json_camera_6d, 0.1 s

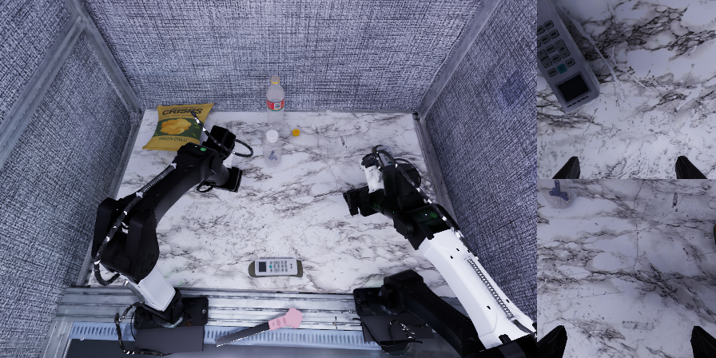R 259 32 791, -20 -21 96, 95 -27 14, 92. L -130 13 888, 9 25 96, 97 19 -14, 65. Camera 882, -3 -51 -86
{"right": {"position": [0.259, 0.032, 0.791], "rotation": [-0.229, -0.939, -0.255, 0.953, -0.270, 0.135], "gripper": 0.092}, "left": {"position": [-0.130, 0.013, 0.888], "rotation": [0.214, -0.950, 0.226, 0.972, 0.186, -0.141], "gripper": 0.065}}

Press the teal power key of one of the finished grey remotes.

{"right": {"position": [0.259, 0.032, 0.791], "rotation": [-0.229, -0.939, -0.255, 0.953, -0.270, 0.135], "gripper": 0.093}, "left": {"position": [-0.167, -0.038, 0.910], "rotation": [-0.154, -0.961, 0.231, 0.988, -0.145, 0.055], "gripper": 0.066}}
